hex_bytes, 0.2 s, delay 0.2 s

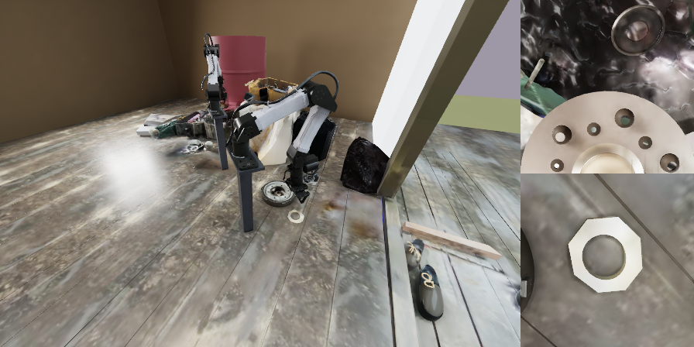R 189 616 680, 16 99 6, 35 0 -94, 91. L -338 409 1665, -3 89 46, 100 -1 7, 29. Camera 789, 0 58 82, 100 0 0

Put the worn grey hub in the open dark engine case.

8008008008008008000008187F0950800800800FFF
